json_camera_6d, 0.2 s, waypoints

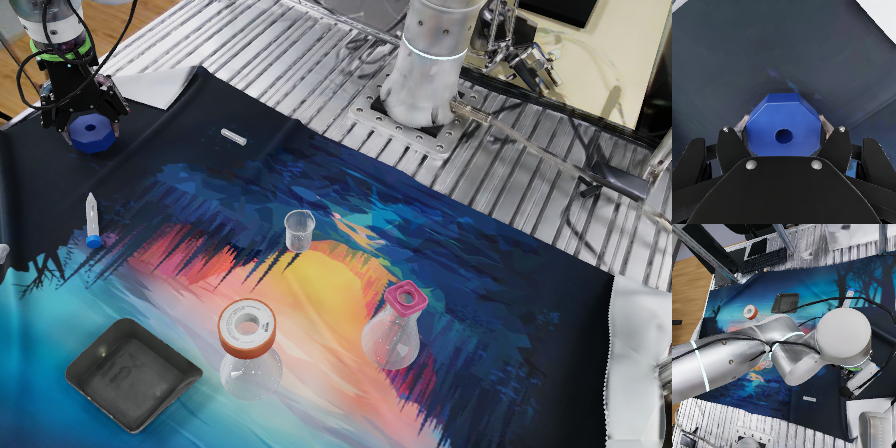R -437 -161 1015, -8 60 79, 94 -23 27, 72. Camera 782, 9 -60 -79
{"arm": {"position": [-0.437, -0.161, 1.015], "rotation": [-0.342, -0.766, 0.544, 0.936, -0.227, 0.270], "gripper": 0.072}}

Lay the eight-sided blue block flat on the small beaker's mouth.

{"arm": {"position": [-0.359, -0.106, 0.966], "rotation": [-0.610, -0.624, 0.489, 0.792, -0.457, 0.404], "gripper": 0.031}}
